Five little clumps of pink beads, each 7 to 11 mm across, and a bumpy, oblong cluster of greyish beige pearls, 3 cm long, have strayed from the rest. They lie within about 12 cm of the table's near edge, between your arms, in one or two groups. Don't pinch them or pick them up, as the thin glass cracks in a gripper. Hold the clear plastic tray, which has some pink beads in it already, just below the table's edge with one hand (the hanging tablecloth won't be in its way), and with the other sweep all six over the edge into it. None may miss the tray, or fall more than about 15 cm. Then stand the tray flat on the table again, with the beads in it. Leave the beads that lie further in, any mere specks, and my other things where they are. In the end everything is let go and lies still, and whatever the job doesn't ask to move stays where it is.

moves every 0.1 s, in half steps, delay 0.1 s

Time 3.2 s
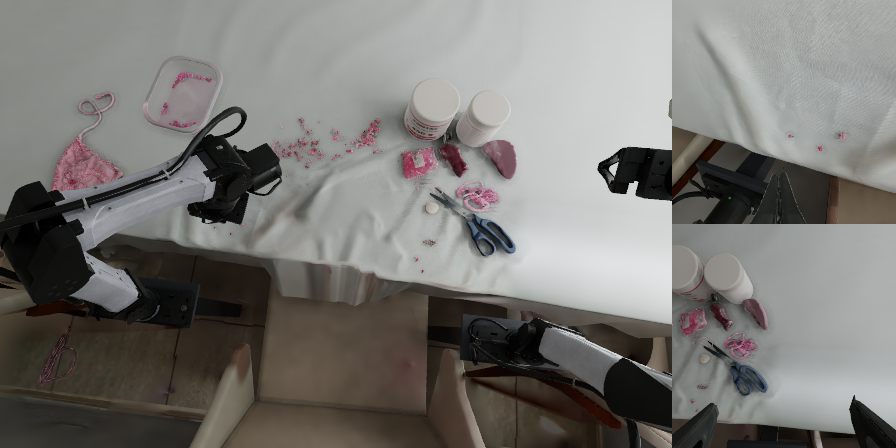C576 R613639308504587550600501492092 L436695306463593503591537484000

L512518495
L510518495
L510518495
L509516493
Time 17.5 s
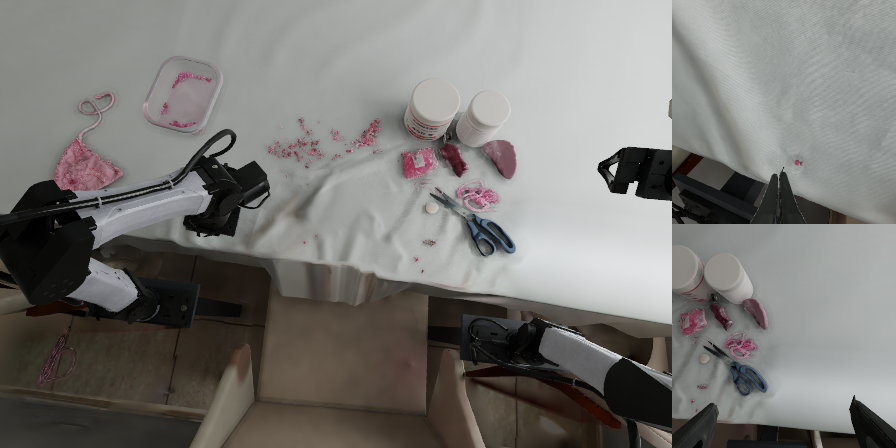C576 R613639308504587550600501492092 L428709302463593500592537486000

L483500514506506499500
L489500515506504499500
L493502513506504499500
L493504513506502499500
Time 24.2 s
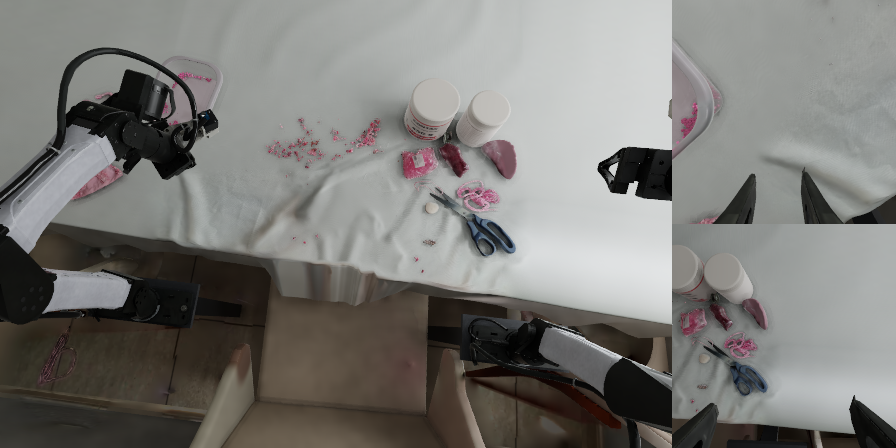C576 R613639308504587550600501492092 L420690336513597522554512416032

L465458550514550483500
L461460552512554481500
L464462548514546483500
L465460550516550482509
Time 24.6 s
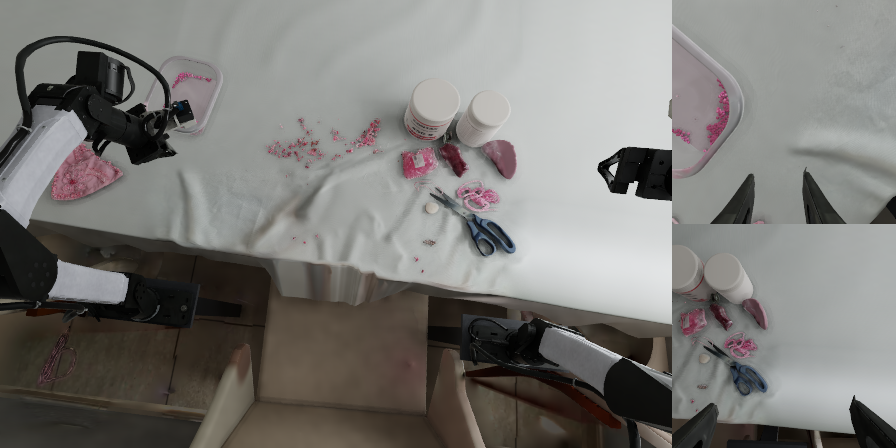C576 R613639308504587550600501492092 L411688342524595519539509408034

L459456552516552480509
L463460554518544482500
L459462554520546482500
L457458552520550482500
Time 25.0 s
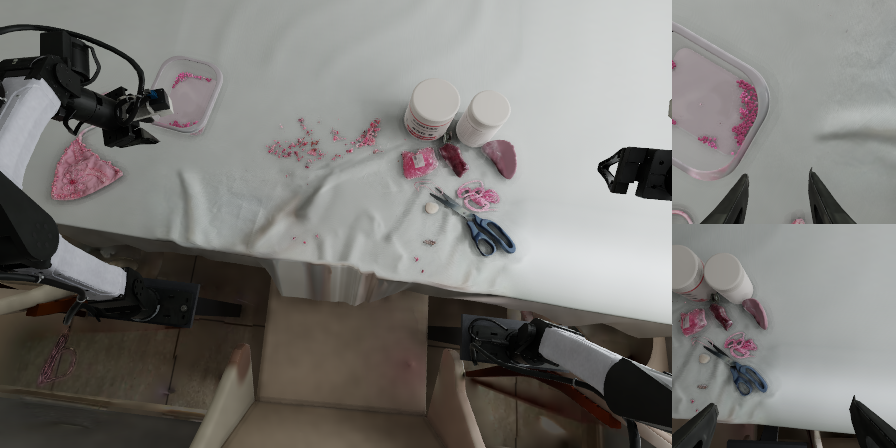C576 R613639308504587550600501492092 L403686348535593515522507403042

L459460552523542484500
L459470552523542484507
L466474543521540484507
L468478543521534486500
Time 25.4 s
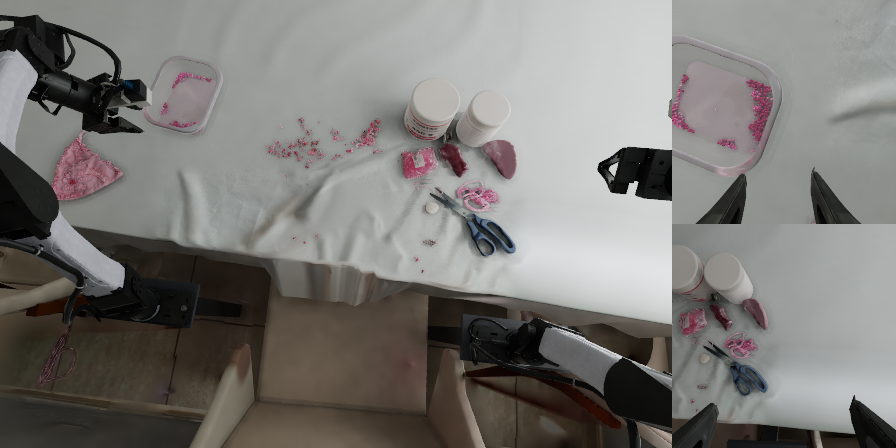C576 R613639308504587550600501492092 L395684354544589509505508400047

L481492530519524490500
L494496523517518492500
L500500518516512494500
L499504514511508493500
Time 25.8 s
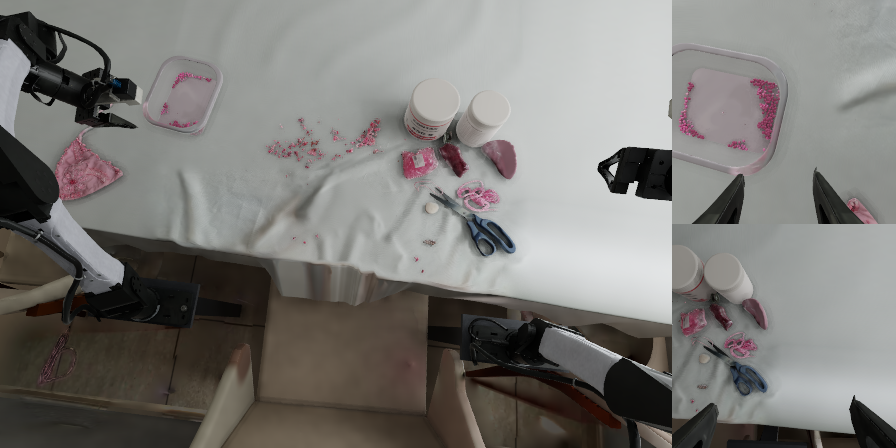C576 R613639308504587550600501492092 L393685358549587507494512401049

L501506510509506493500
L502512504505504493500
L504514502503502494500
L504514502501502494500
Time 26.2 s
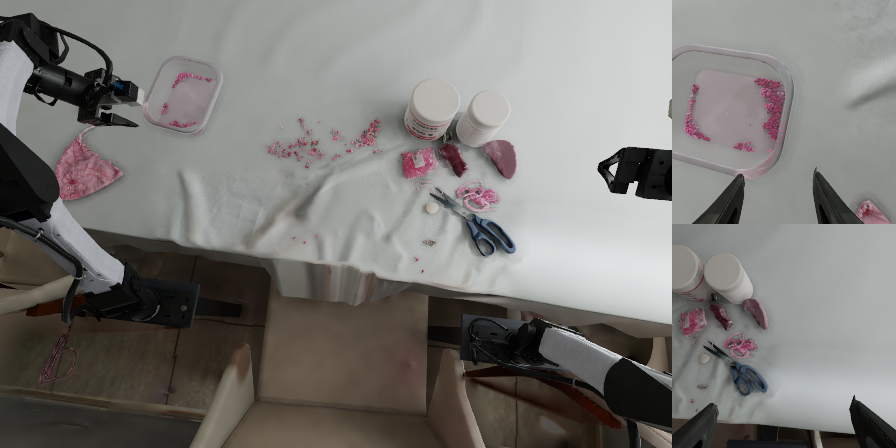C576 R613639308504587550600501492092 L393687359549587509492515401049

L504508502501502494500
L504504502503502494500
L504500502503502494500
L504496502503502494500
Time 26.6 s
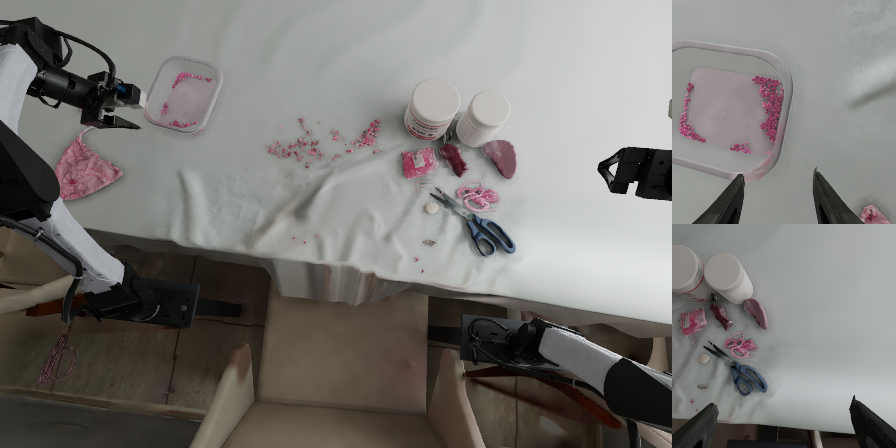C576 R613639308504587550600501492092 L393689359549587509492515401049

L504494502503502494500
L504494502503502494500
L502494502504502496500
L500496502
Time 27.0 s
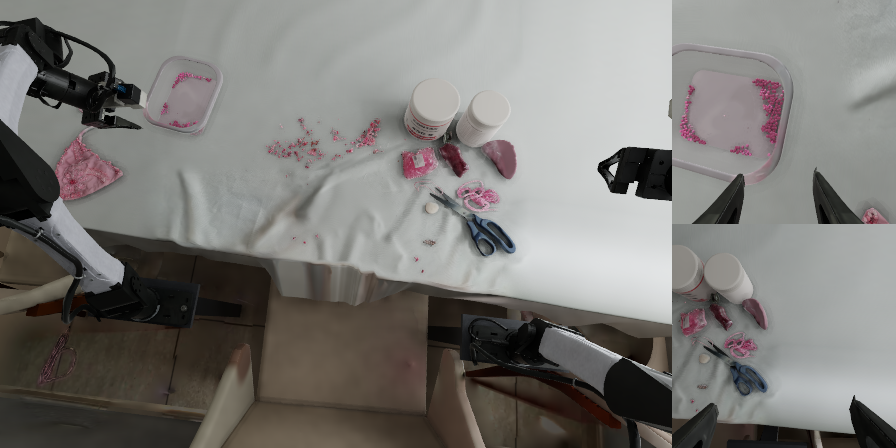C576 R613639308504587550600501492092 L393689359550586509492515402049

hold
hold
hold
hold
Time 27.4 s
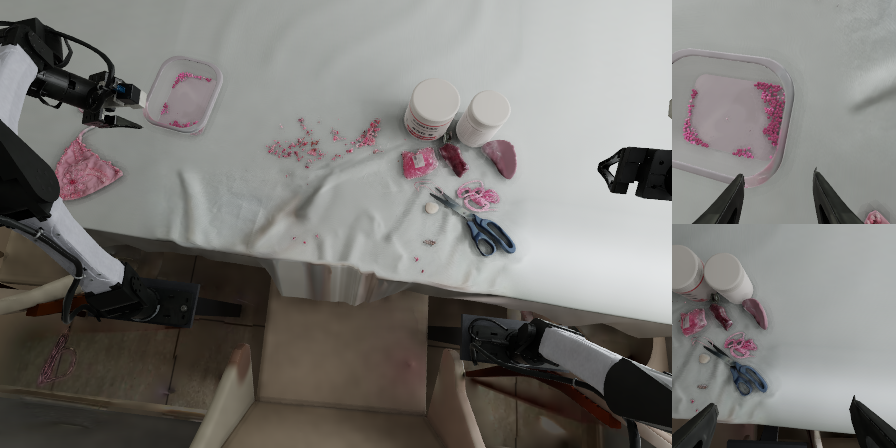C576 R613639308504587550600501492092 L394689359551585510491516402049

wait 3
L504506502500502500500
L508514503500504500500
L521532506500510500500
L533546507498514500500
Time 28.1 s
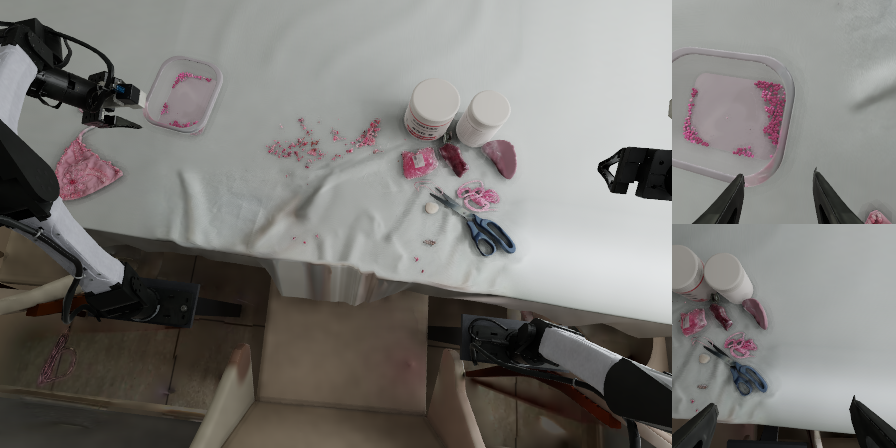C576 R613640308504587550600501492092 L393689360551585510491517402049

L540558500496514500500
L548562497496516500500
L546560494498514500500
L544558494498512500500
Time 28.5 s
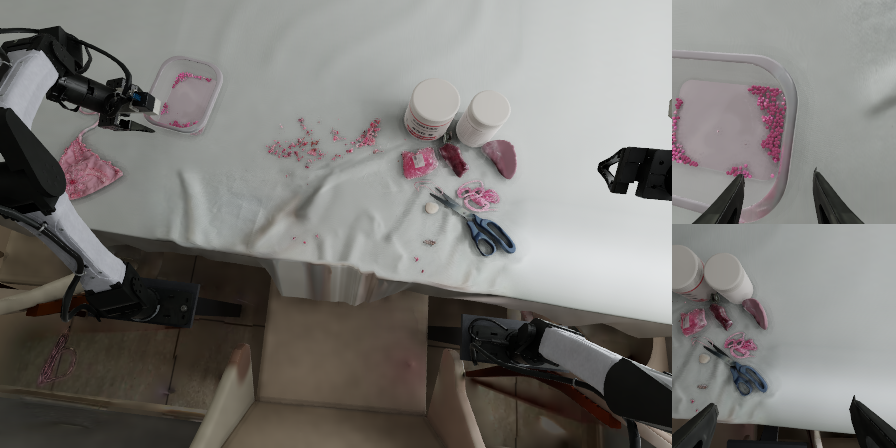C576 R613640308504587550600501492092 L398698361552585507485517403049

L539550492496510500494
L535544493496508500494
L527532493496506500494
L521524492496506500500
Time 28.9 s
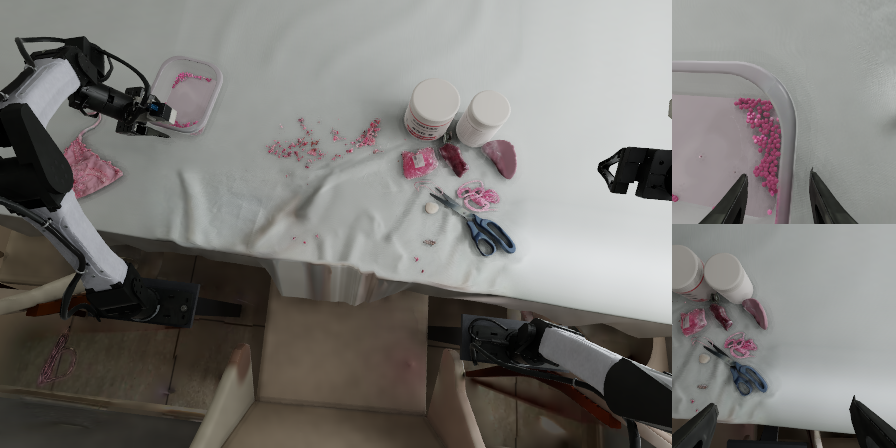C576 R613640308504587550600501492092 L402705361552585505481518404043

L515516493496504500474
L514512495498504500475
L512510495498502500489
L511508493
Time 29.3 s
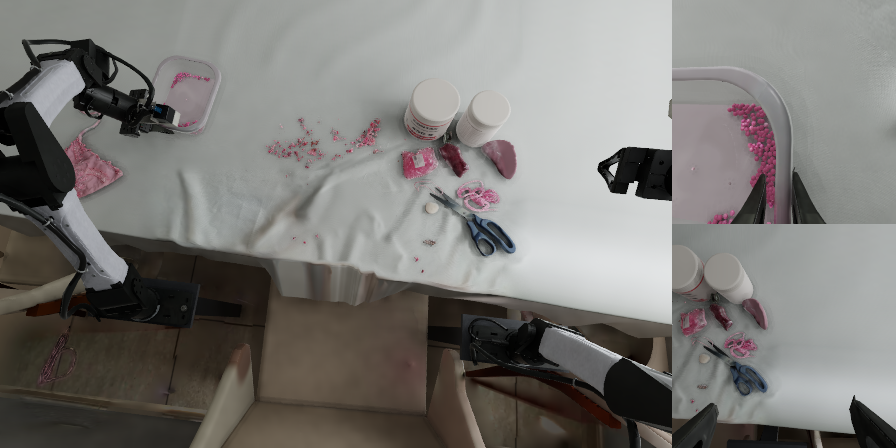C576 R613640308504587550600501492092 L403706361552585504480517404016

L511508493
L511508493
L509506493498502500484
L504504498498500500484
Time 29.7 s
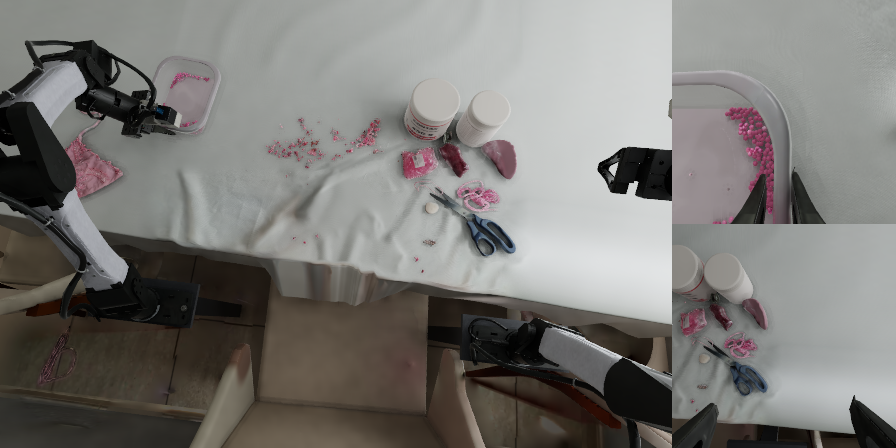C576 R613640308504587550600501492092 L404707360553585504479517404015

L500504498498500500488
L500502498498500500489
L500502498498500500489
L500496498
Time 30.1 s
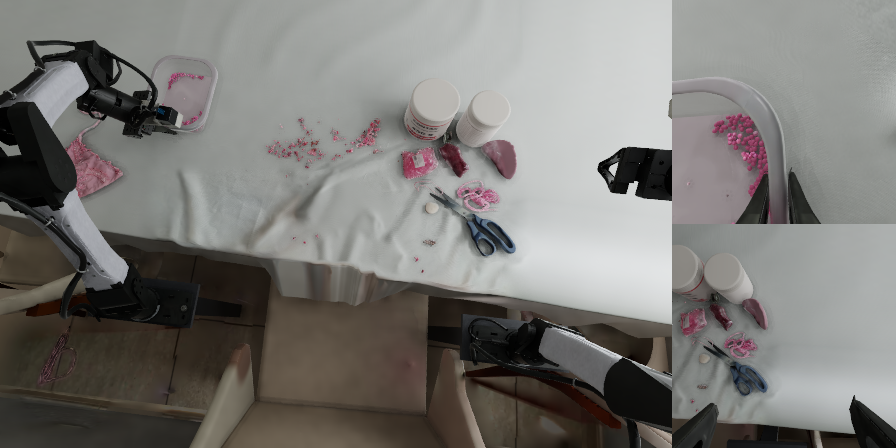C576 R613640308504587550600501492092 L405707360553585503478517404012

L500490500
L498470500
L498448502
L499420506
L498398516508498503490
L495398527516500502490
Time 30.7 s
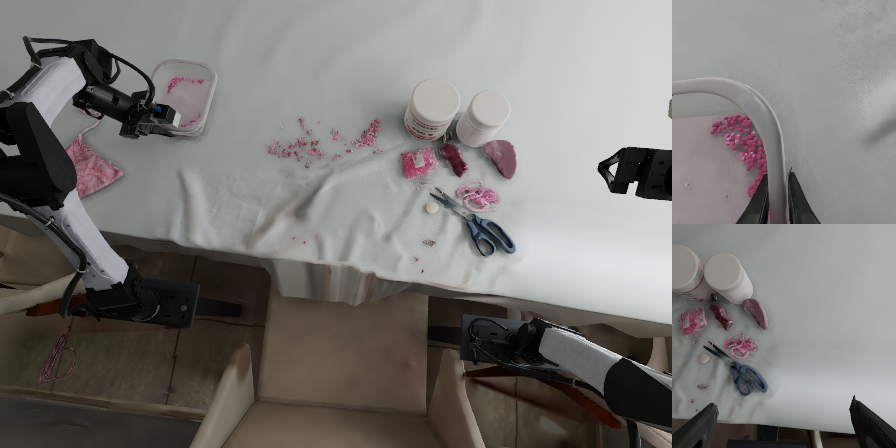C576 R613640308504587550600501492092 L405703357553585497479510403012

L497404528520500502490
L496422524520500502490
L496432522520500502490
L498438520518500502490
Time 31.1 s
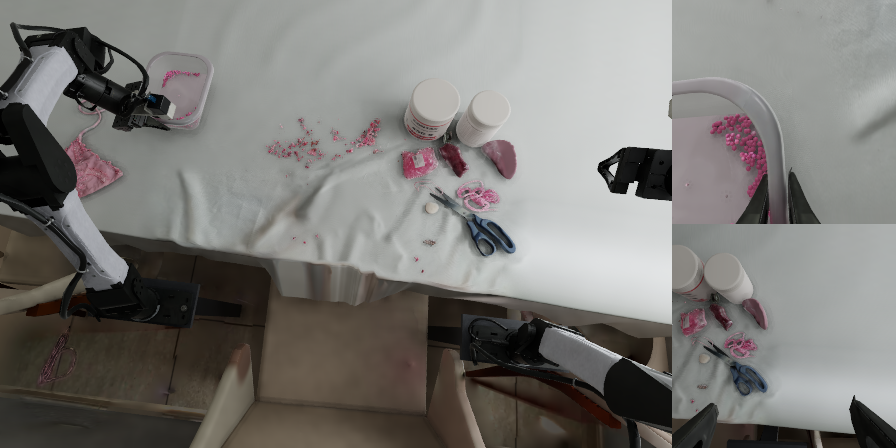C576 R613640308504587550600501492092 L405698358553585496479509403012

L498440520518500502490
L498442520518500502490
L498444520518502502490
L498450516516502502490
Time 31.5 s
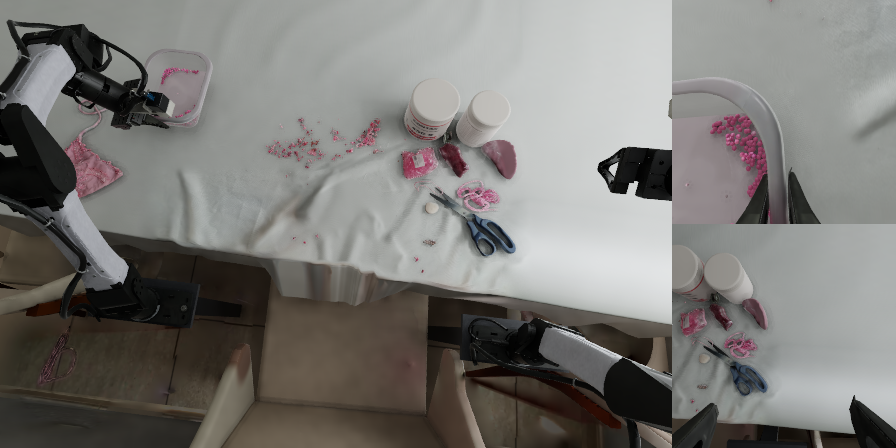C576 R613640308504587550600501492092 L405696359553585498479511403012

L499468510512502501490
L500490502
hold
L500504500
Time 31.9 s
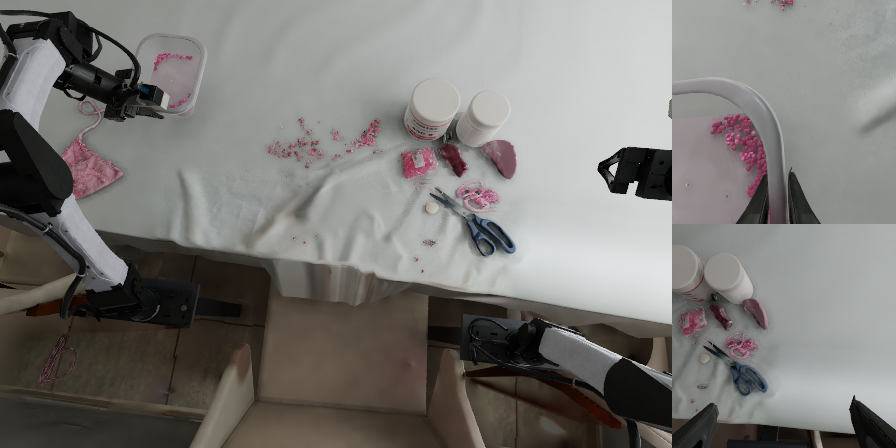C576 R613640308504587550600501492092 L404690361552585504479517404012

L500504500
L500504500
L502504500
L500504500
